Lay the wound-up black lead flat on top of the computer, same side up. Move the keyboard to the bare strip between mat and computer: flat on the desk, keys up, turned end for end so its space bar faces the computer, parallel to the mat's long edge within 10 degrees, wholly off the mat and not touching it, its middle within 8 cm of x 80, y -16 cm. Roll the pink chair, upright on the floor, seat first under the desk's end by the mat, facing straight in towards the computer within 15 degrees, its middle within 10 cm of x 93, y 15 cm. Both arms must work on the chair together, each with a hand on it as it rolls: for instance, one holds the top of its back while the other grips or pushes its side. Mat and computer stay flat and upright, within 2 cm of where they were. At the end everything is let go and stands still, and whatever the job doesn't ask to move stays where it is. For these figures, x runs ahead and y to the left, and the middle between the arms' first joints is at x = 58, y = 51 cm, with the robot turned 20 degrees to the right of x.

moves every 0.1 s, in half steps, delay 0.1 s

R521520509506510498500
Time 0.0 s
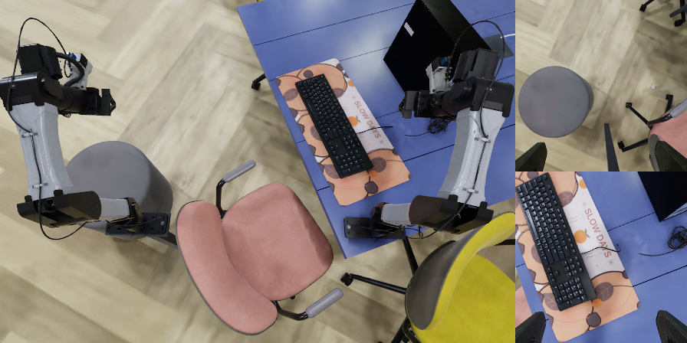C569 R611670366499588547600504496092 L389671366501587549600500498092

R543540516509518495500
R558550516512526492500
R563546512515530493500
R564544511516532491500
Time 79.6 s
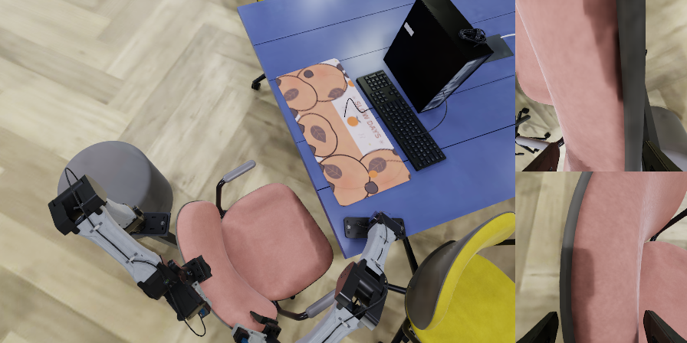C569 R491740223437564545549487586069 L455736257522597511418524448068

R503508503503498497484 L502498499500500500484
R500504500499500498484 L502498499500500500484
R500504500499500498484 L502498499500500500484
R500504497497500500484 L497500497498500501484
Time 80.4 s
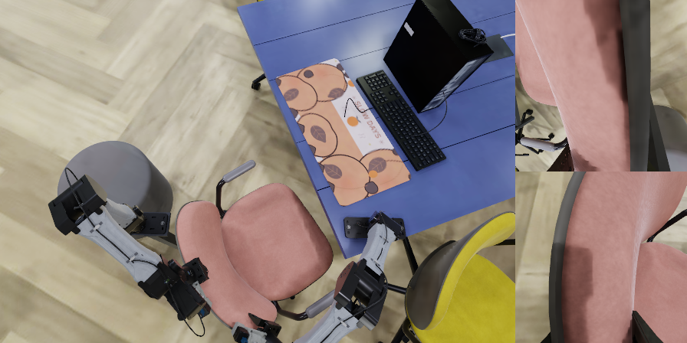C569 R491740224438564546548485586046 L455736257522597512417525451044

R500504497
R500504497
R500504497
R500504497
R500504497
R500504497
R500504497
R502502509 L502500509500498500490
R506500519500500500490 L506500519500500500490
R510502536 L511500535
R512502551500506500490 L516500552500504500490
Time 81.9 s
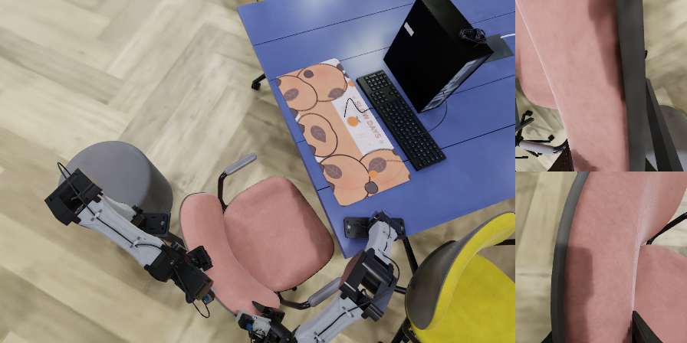C569 R494740234437562546546483587045 L458736267522597509417524450043

R516502571494512500490 L525500581506508500490
R514502569494510500490 L524500580504508499490
R516502571493510501490 L525500581504508499490
R515502564493510501490 L523500573504508499490
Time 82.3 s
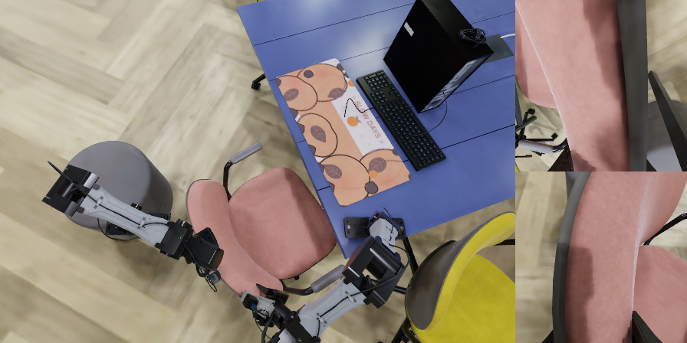C569 R497740246438562548548481586045 L462736279521597509416523452043

R513502568493512501490 L525500579506508498490
R516502571490512501490 L527500584506508498490
R515502564490512501490 L524500574505508496490
R516502568490512501490 L526500580506508498490
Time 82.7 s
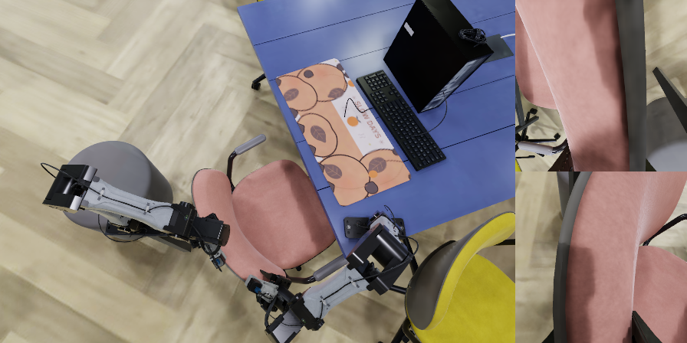C569 R500740256439562550549480585045 L465736290521597509415523453043

R517502572490512503490 L529500586506508498490
R518502564491512502490 L527500574506508498490
R517502569491512502490 L531500582507508499490
R520502572490512503490 L534500586507508499490
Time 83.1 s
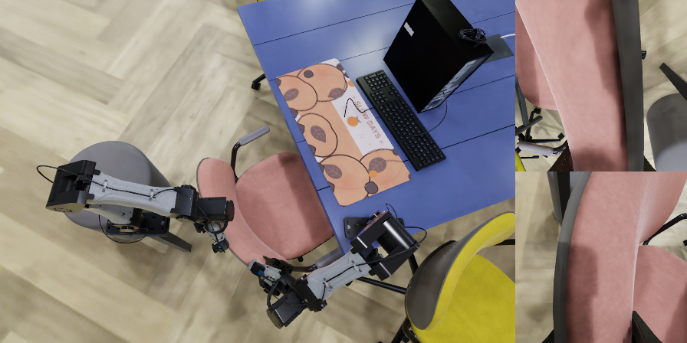C569 R502740265440562550550480584045 L468736300522597508414524454043

R518502564490512503490 L532500578507508499490
R517502569490514503490 L532500583507510499490
R519502571490514503490 L534500586507510499490
R518502564490512503490 L532500578506510500490
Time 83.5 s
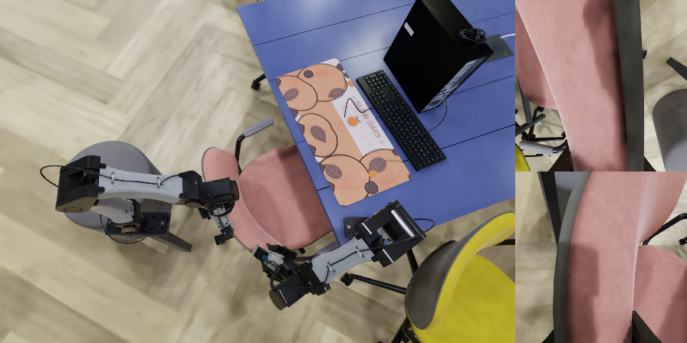C569 R505740277441562551551480584045 L471736312523597508414524455043

R517502569490514503490 L533500582506510500490
R517502572490512503490 L534500586506510498490
R516502562490512503490 L529500577506510498490
R516502568490512503490 L532500583506510498490
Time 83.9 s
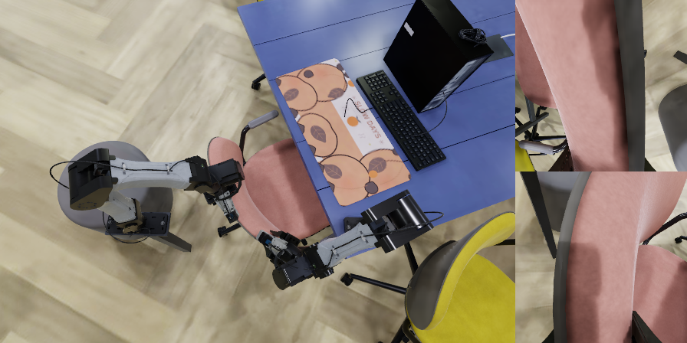C569 R508740287442562552553480583045 L475736323522597508413524456043

R519502571491512505490 L536500588504512499490
R519502562491512505490 L532500578504510499490
R518502567491512505490 L535500584506512498490
R517502569491512505490 L533500585504512499490
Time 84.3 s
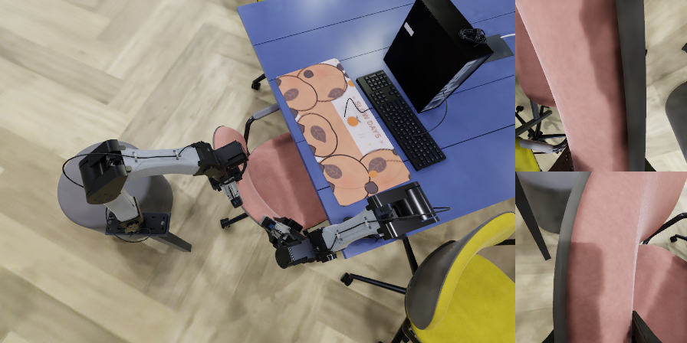C569 R511740298443562553554480582045 L479735334523597509413524458043

R517502559491512505490 L531500576504510499490
R518502567490512503490 L533500582504512499490
R519502568491512505490 L535500584503512497490
R517502559491510505490 L531500573503512497490
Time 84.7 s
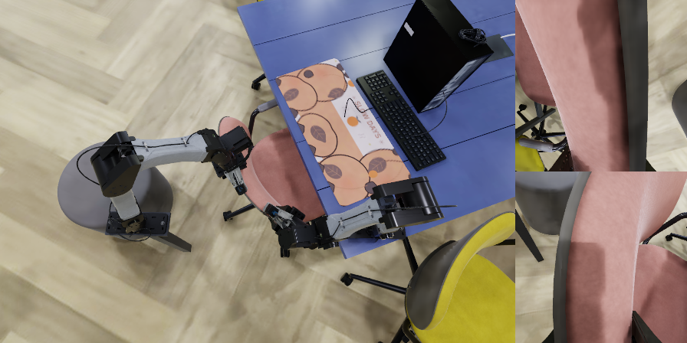C569 R513740308444563555556480580045 L482735345522597509412524459043

R516502565491510505490 L532500581503512497490
R519502568491510505490 L533500582503512497490
R517502559491510505490 L531498573503512497490
R518502564491510505490 L532498578502512496490
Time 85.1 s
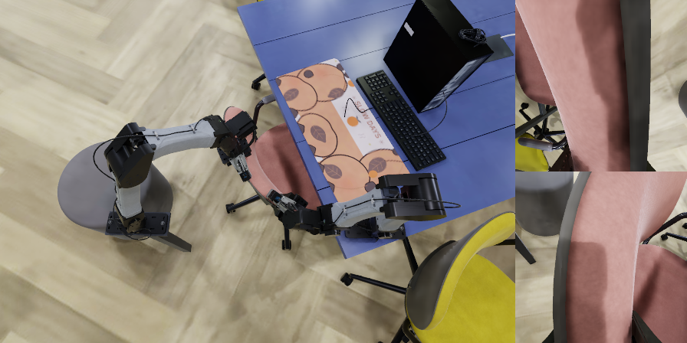C569 R516740319445563556557480579045 L486735357522597509411524461042

R519502568491510505490 L535500581502512496490
R518502558491510505490 L533498572502512496490
R517502557491508505490 L531500571502512496490
R514502551492508507490 L529500562502512496490
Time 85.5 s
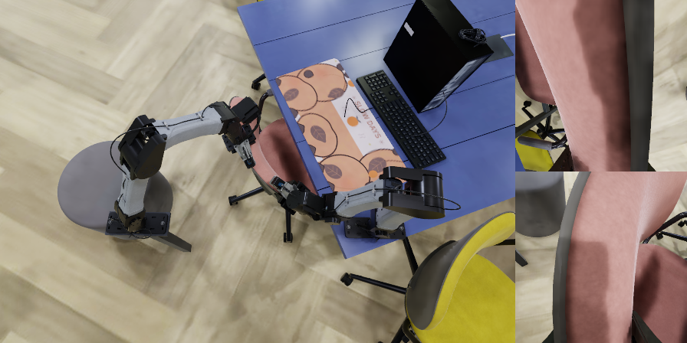C569 R519740330447563556559480578045 L489735368521597509411523462042

R515502548492508507490 L529500562500512494490
R509502532492508507490 L522500544500512494490
R506502526492508507490 L520500538500512494490
R505502525492508507490 L518500537500512494490
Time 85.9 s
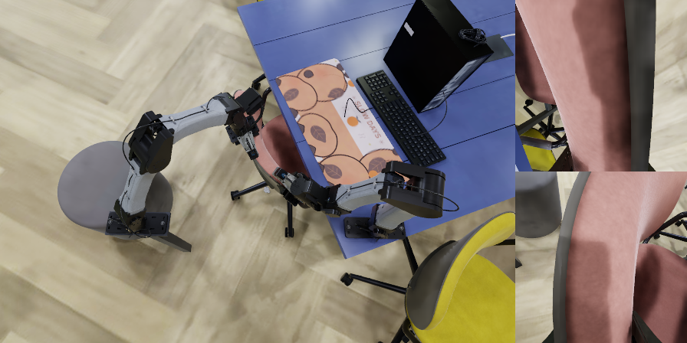C569 R521740336447563557560480578045 L492735374521597509410523462042

R505502527492508507490 L520500538500512494490
R502502524492508507490 L518500537500512494490
R501502520492508507490 L515500532500512494490
R501502520492508507490 L515500530500512494490
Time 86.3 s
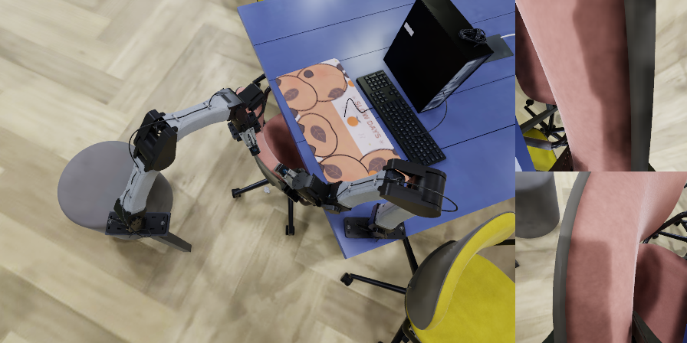C569 R522740340448563557560480577045 L493735378521597509410523463042

R500502518492508507490 L513500531500512494490
R500502521492508507490 L515500532500512494490
R499502517492508507490 L512500529502512496490
R498502513492508507490 L511500525502512496490
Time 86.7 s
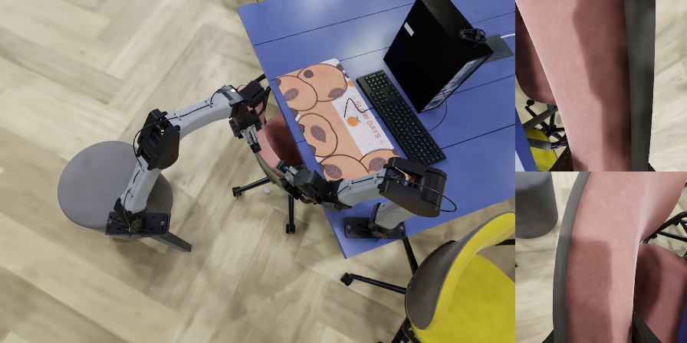C569 R523740342448563557560480577045 L494735381521597509410523463042

R495502510492508507490 L508500519502510496490
R495502507492508507490 L508500519500510494490
R495502507492508507490 L507500518502510496490
R494502505492508507490 L507500518502510496490
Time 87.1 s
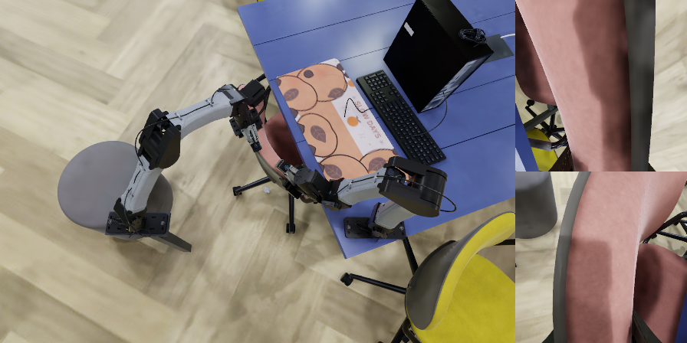C569 R523740343448563557560480577045 L494735381521597508410523463042

R494502505492506507490 L507500515502510496490
R495500504492506507490 L506500513502510496490
R496502501492506507490 L506500510502510496490
R496500498494504508490 L505500506502508496490
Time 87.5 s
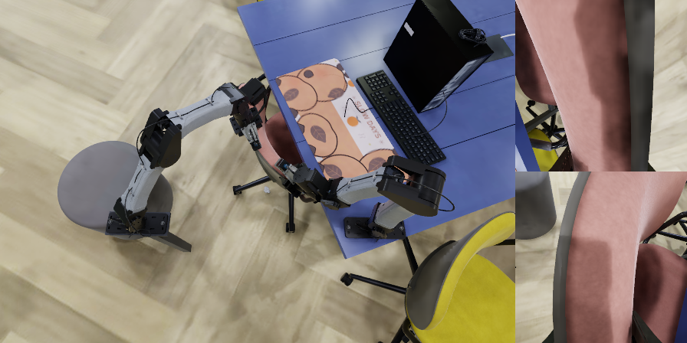C569 R523740344449563558561480577045 L495735383522597508409523464042

R497500497492504507490 L507500505502508496490
R497502497492504507490 L505500503502508496490
R497500497494504508490 L505500503502506496490
R499500498492506507490 L505502503500506497490
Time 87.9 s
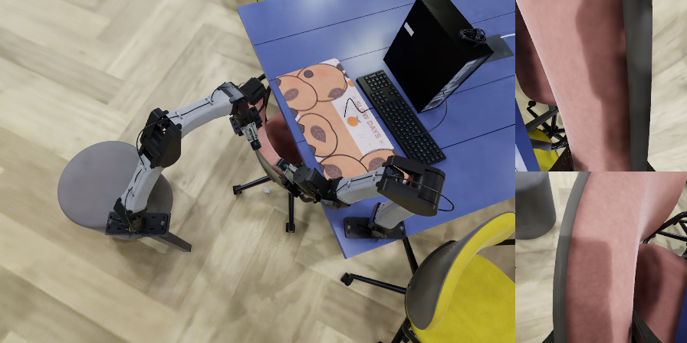C569 R523740344449563558561480576045 L495735383522597508409523465042

R499500498494504505490 L504502502502506499490
R497500497495504507490 L507500502502506499490
R497500497495504507490 L506502500
R499502496494504505490 L506500500
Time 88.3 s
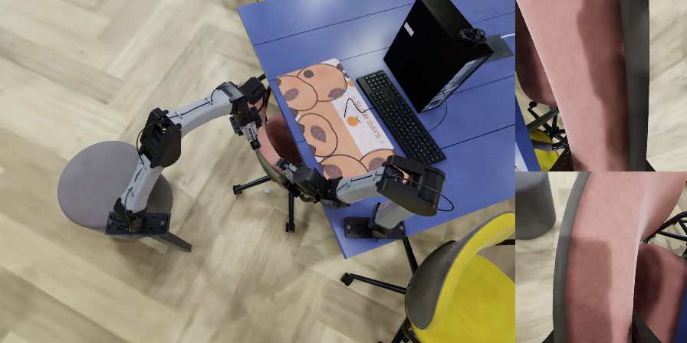C569 R523740344449563558562480576045 L495735383523597507409524465042

R499502496494504505490
R499500496494504505490 L503502500
R499500496494504505540 L503502500502504499540
R499500496494504505540 L503502500502504499540
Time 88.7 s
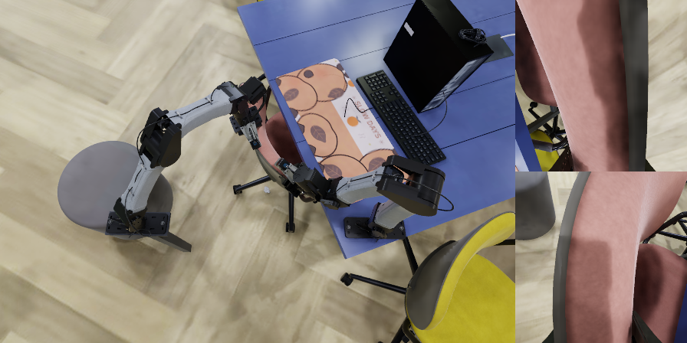C569 R523740344449563558562480576045 L495735383523597507409524465042

R516480479505494496530 L483474486498500504533
R534460463514486485509 L465444475497494508512
R542432456520482486500 L458414473500492506505
R539422456524482488500 L459384477504492499500
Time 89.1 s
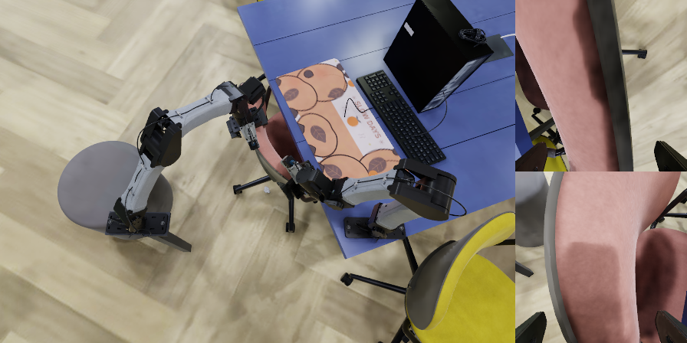C569 R526738340449566554570496571091 L494736382523597504407523470091

R534414466525482486500 L454360474510492494500
R530410474525484484500 L446360467510492494500
R518394484527484485500 L433376452506492498500
R500370494530484492500 L425398443501492502500
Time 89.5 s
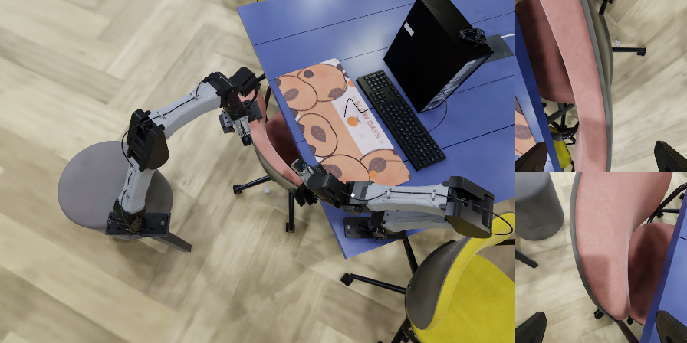C569 R534728333451569553570496571091 L489718379526596507408527471091

R491396502530482495500 L436426450501492504500
R491436505528482492500 L448444460501492504500
R497470505527482485500 L457460468500492506500
R498478504525482484500 L460468471500492506500
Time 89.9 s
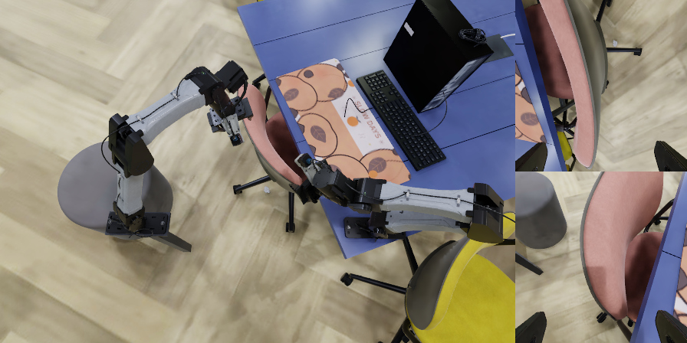C569 R534716332448566554571498571091 L483708373527596507408528471091

R497476505525482484500 L462470474500492506500
R495478504525480484500 L462468474501490504500
R495480504525480484500 L464466476500490503500
R498486504523480483500 L464466476500490503500
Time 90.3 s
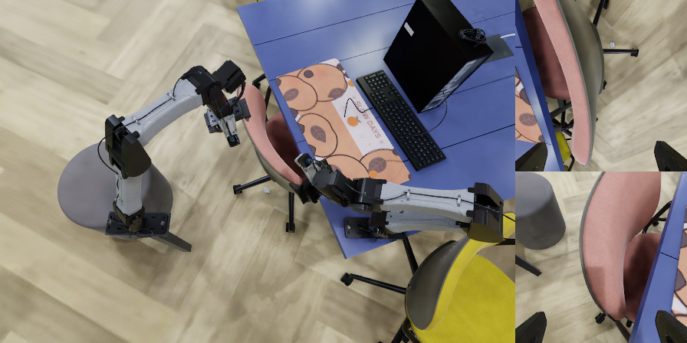C569 R534715332448565555571497570091 L481706372526596506408527471091

R498488501518482484500 L464468476500490503500
R498492501515484487500 L468472478501490504500
R500498500511486488500 L471476478501492504500
R500502500509488489500 L472482482501492504500
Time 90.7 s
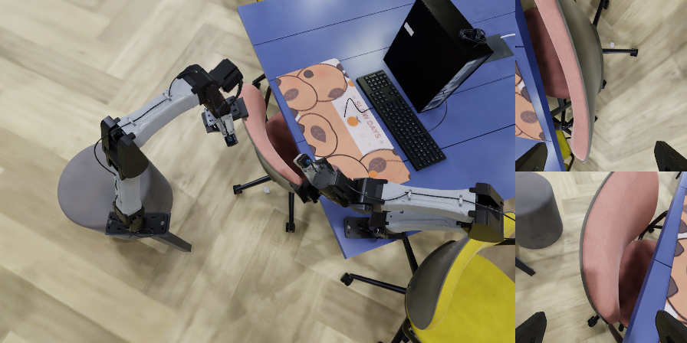C569 R533713333448563557568490573091 L479704371526596507408527471091

R500502500506492492500 L472482482501492504500
R500502500503494495500 L473484481501490504500
R500502500 L474482482500490503500
L480482488501492502500
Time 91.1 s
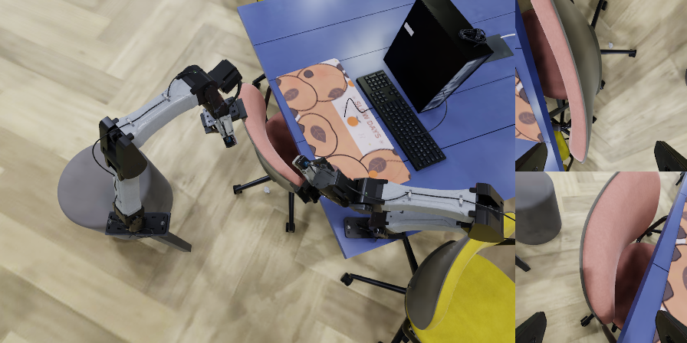C569 R533713333448563557565485575091 L479704370525597506408526471091

L486490493501492502500
L490500498500494503500
L494506500
L497504500
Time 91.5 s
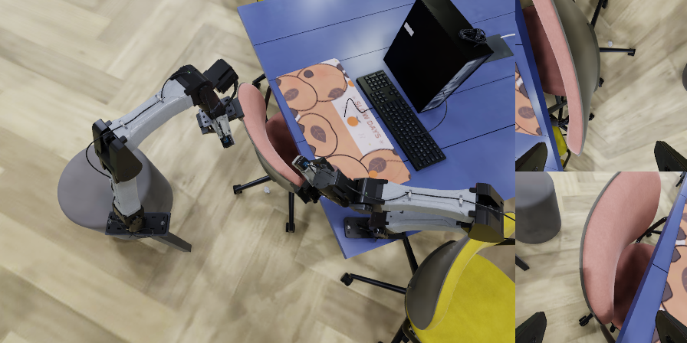C569 R533713333448563557564484575091 L476701369525596508409526468091

hold
hold
hold
hold
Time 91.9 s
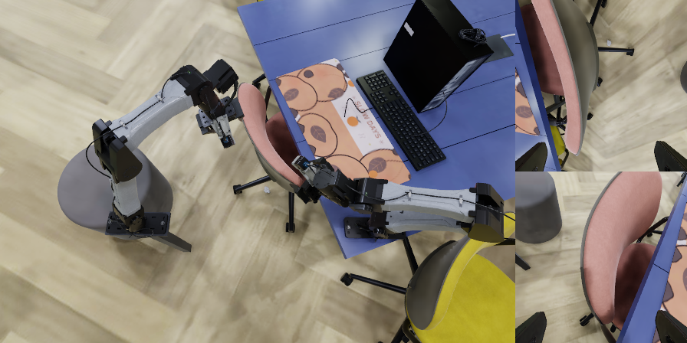C569 R533713332448564557563484576091 L476701369525597508409526467091

hold
hold
hold
hold
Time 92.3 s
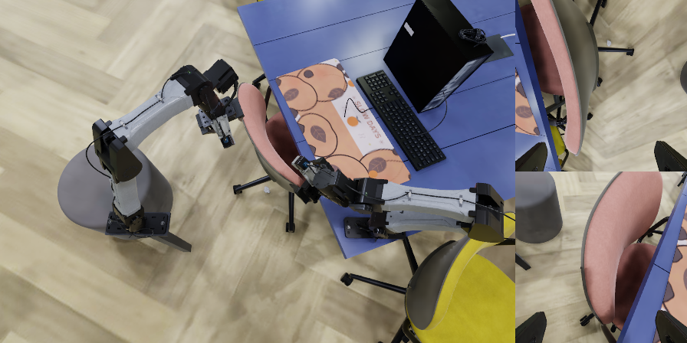C569 R533713332448564557563484576091 L476701369525597508409526467091

hold
hold
hold
hold
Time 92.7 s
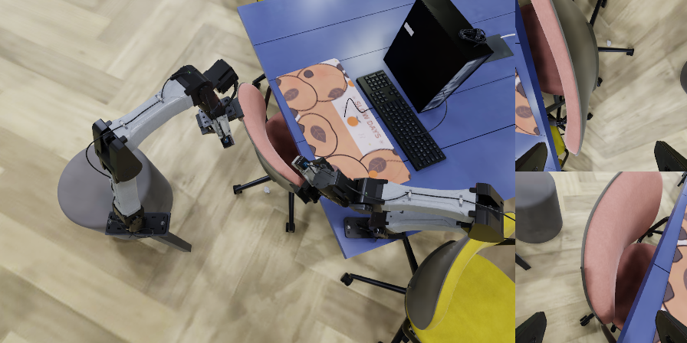C569 R533713332448564557563484576091 L476701369525597508409526467091

hold
hold
hold
hold
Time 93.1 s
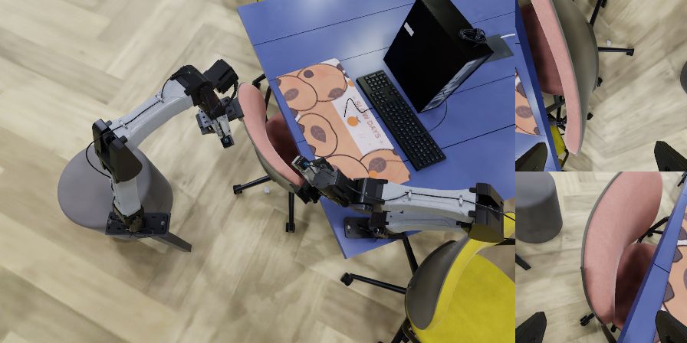C569 R533713332448564557563484576091 L476701369525597508409526467091

done
